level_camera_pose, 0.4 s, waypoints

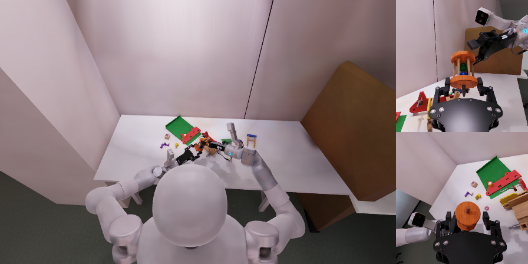R 40 873 635, -75 33 58, 63 63 46, 63. L -16 930 628, 83 -34 44, 46 -1 -89, 53. Camera 1109, -1 78 63, 100 1 0
R510718409425533558563563546063 L496732407583466544546499411053

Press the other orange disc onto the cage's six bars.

R515716405425533558563562546063 L496733407583466544546499411042
